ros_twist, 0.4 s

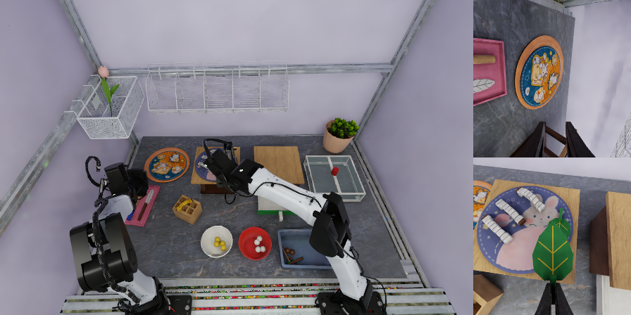R 397 75 191, 69 7 -72, 11 -99 1, 5. L 433 415 141, 84 0 -55, 55 1 84, 22. Camera -113 52 887, 64 0 -77, -2 -100 -1

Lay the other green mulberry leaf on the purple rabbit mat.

right_twist: {linear: {x: 0.034, y: 0.045, z: -0.028}, angular: {x: 0.00, y: -0.06, z: 0.09}}
right_gripper: {position: 0.000}
left_twist: {linear: {x: 0.000, y: 0.000, z: 0.000}, angular: {x: 0.00, y: 0.00, z: 0.00}}
left_gripper: {position: 0.022}
